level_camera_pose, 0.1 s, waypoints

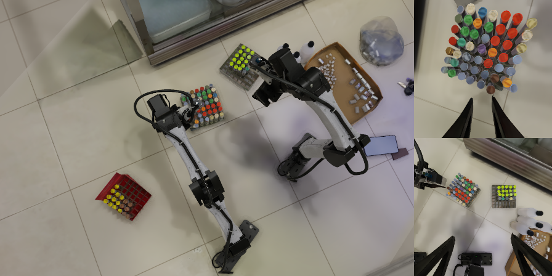R 189 1128 399, -38 89 27, 60 1 80, 92. L -85 1334 343, 26 90 35, 60 13 -78, 28. Camera 1436, 0 98 19, 100 0 0
R547782350462589527560501580092 L479834336526590535560513422028

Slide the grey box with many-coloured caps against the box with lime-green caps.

R547782350463588528560500580092 L475835332531586539544523413023
